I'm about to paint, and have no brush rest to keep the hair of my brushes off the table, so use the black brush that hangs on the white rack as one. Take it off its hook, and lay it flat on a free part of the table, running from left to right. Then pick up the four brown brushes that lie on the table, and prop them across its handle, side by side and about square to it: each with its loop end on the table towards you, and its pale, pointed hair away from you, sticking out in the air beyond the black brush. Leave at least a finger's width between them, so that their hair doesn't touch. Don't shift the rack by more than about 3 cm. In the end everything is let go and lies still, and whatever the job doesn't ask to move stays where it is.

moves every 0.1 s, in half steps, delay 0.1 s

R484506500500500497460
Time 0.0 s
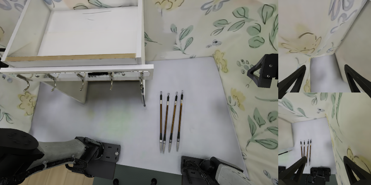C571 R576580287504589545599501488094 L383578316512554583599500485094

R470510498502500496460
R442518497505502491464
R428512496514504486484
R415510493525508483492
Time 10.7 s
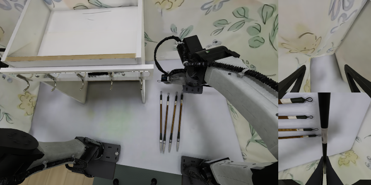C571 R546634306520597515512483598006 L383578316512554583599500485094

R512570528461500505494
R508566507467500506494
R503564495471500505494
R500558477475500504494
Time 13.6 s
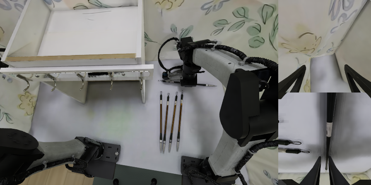C571 R548653310518598495512503599019 L383578316512554583599500485094

R473406417504440492510
R465422388501422489510
R461446367502408486506
R465460375508400484500
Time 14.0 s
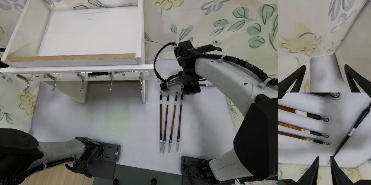C571 R544644296518598498484505599029 L383578316512554583599500485094

R469470387514398486500
R469476400520400489500
R473482414521408494500
R474486426520416497500
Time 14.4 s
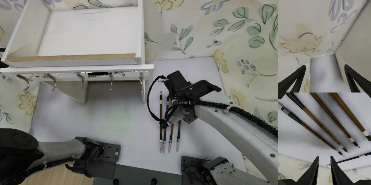C571 R538642270520598509434506574029 L383578316512554583599500485094

R479488445519430498500
R482490455517440499500
R487488474517456499500
R490488485516466500500
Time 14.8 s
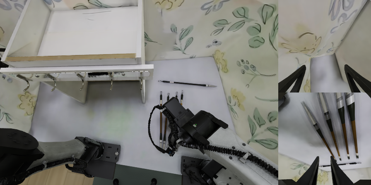C571 R536643259514597518413504549029 L383578316512554583599500485094

R494486499516480500500
R496486508514488499500
R497484512514494499500
R498484514513496500500
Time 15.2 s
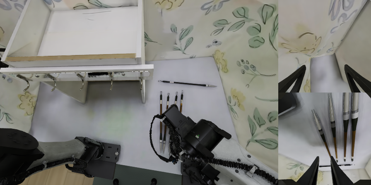C571 R535643257513597519410503543029 L383578316512554583599500485094

R498484514513496500500
R498484514513496500500
R498486514513498500500
R497490510508498501500
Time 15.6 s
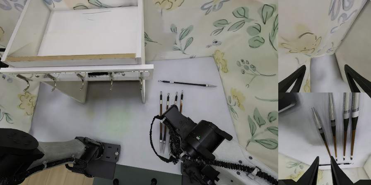C571 R535642258513597522409503542029 L383578316512554583599500485094

R498494507
R498498504
hold
hold
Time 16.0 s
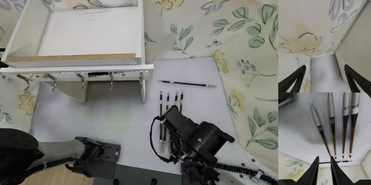C571 R535642259513596525409501541029 L383578316512554583599500485094

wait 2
R497512500
R494528502
R496544501
R500558500
R500560500
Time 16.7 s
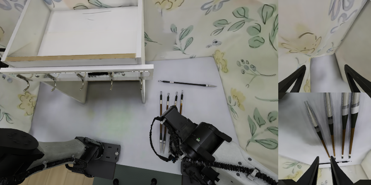C571 R535646259512596526409500541029 L383578316512554583599500485094

R499554506
R498546507
R501540507
R501534504
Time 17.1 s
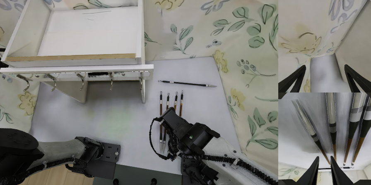C571 R534652260512596526408500540029 L383578316512554583599500485094

R504528502
R506522498
R508518497
R511516494
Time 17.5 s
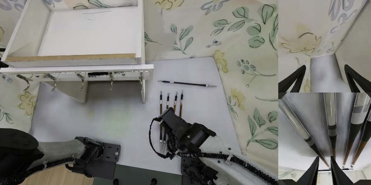C571 R533654261510596527408499539029 L383578316512554583599500485094

R512516493495502497500
R512516493495502497500
R513514490495502497500
R509512493495502497500
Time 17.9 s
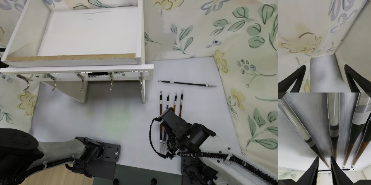C571 R534655261511596527408499539029 L383578316512554583599500485094

R506506495
R505506496
R505506496496498498470
R505506496496494498470
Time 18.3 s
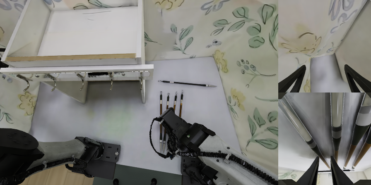C571 R534655261511596527408499539012 L383578316512554583599500485094

R505506493496494498488
R505506491496496498494
R505488491497498500494
R505470491497498500494
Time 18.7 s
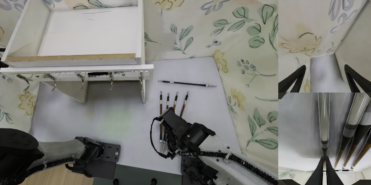C571 R534655261511596527407500537007 L383578316512554583599500485094

R509444495497508500494
R508420501497516502494
R511414514498538504494
R520424515495556504494
